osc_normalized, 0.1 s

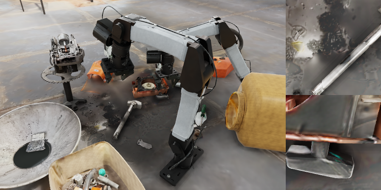R 304 1 77, 0 -2 -100, -47 -88 2, 82. L 323 314 256, 37 -10 -92, -35 -93 -4, 59. Camera -230 772 681, 55 -61 -58, -74 -67 1

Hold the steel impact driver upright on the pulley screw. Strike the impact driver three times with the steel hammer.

[-0.013, -0.081, 0.040, -0.020, 0.011, 0.120, -0.74, 0.027, -0.042, -0.077, 0.004, 0.025, -0.109, -0.26]
